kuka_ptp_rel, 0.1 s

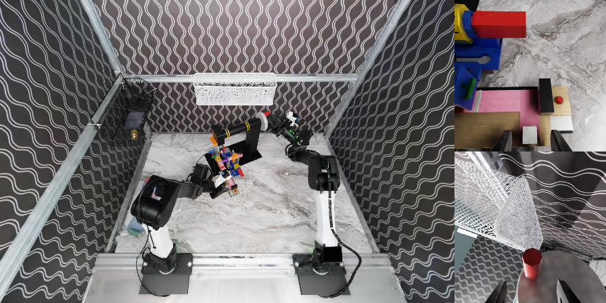R joints 2 145 102 73 -45 102, 621 -166 246, 60 72 35, 34 16 -93, 44. L joints -21 104 43 13 34 32, 338 77 41, 32 -72 -62, -91 -41 1, 35. Camera -125 62 900, 63 0 -78, 0 -100 0

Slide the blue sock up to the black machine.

R: GRIP(43.9)
L: PTP_REL {A1 1.12, A2 -2.21, A3 -0.40, A4 -2.79, A5 0.84, A6 1.29}
L: GRIP(36.3)
